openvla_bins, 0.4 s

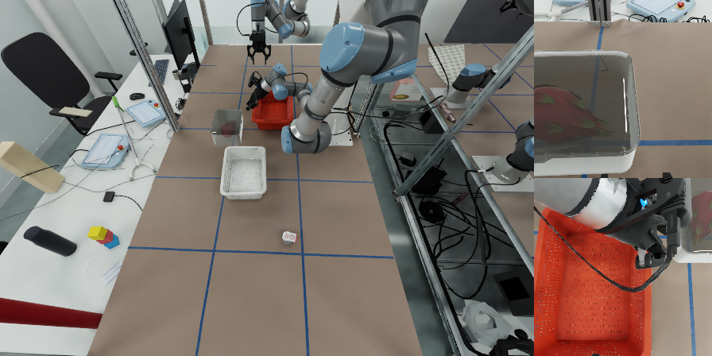R -45 -698 1379, 0 75 66, -100 -3 4, 70. L -119 -452 1425, -63 43 65, 4 -81 58, 48. Camera 1022, -2 -58 -81

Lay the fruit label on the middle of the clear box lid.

124 131 130 127 128 128 203 133 130 114 127 129 128 174
